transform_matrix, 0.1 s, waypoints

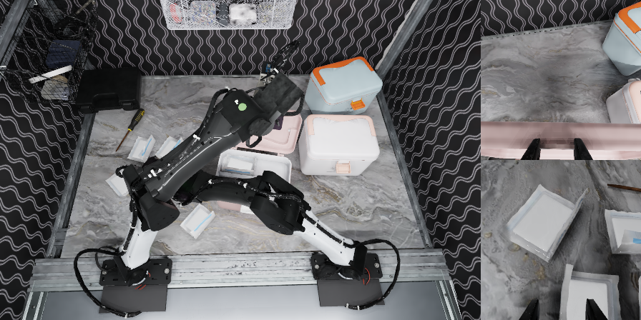R 265 292 51, 35 66 -67, 93 -31 19, 38. L 363 -60 295, 71 -13 -69, -19 -98 -1, 31. Camera -99 17 897, 46 -2 -89, -3 -100 1
right matrix: 0.081 0.932 0.353 0.265 0.689 -0.308 0.656 0.292 0.720 0.190 -0.668 0.051; gripper: 0.038
left matrix: 0.679 -0.187 0.710 0.363 -0.136 -0.982 -0.129 -0.060 0.722 -0.009 -0.692 0.295; gripper: 0.031

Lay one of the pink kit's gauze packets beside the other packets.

right matrix: 0.087 0.919 0.383 0.264 0.698 -0.331 0.635 0.282 0.711 0.212 -0.671 0.081; gripper: 0.039
left matrix: 0.680 -0.200 0.705 0.362 -0.148 -0.980 -0.134 -0.060 0.718 -0.013 -0.696 0.295; gripper: 0.027
